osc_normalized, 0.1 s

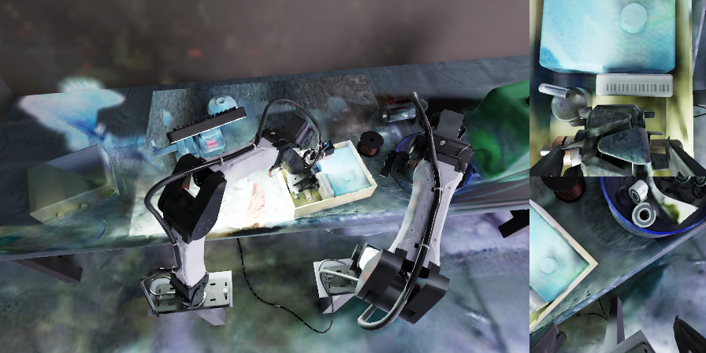R 184 -350 215, 34 -23 -91, -55 -84 1, 91. L 288 -122 110, 13 -49 -86, -97 -23 -2, 79. Camera -177 32 854, 54 -3 -84, -10 -100 -2

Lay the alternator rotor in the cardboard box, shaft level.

[0.000, 0.000, 0.000, 0.000, 0.000, 0.000, -1.00, 0.001, -0.003, -0.020, -0.005, -0.002, -0.003, 0.17]
